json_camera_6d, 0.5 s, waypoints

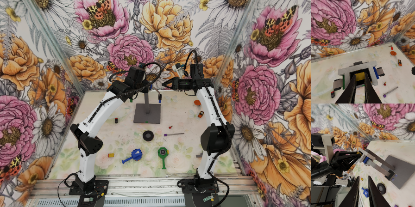R 54 -105 773, -91 -3 42, 41 7 91, 20. L -66 -115 795, 23 -28 93, 96 21 -18, 19. Camera 887, 0 -64 -77
{"right": {"position": [0.054, -0.105, 0.773], "rotation": [0.057, -0.997, 0.052, 0.414, 0.071, 0.907], "gripper": 0.020}, "left": {"position": [-0.066, -0.115, 0.795], "rotation": [0.146, -0.939, -0.312, 0.962, 0.207, -0.175], "gripper": 0.019}}

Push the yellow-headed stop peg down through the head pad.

{"right": {"position": [0.055, -0.105, 0.774], "rotation": [0.049, -0.999, 0.023, 0.426, 0.042, 0.904], "gripper": 0.022}, "left": {"position": [-0.065, -0.115, 0.791], "rotation": [0.145, -0.937, -0.317, 0.962, 0.209, -0.178], "gripper": 0.034}}
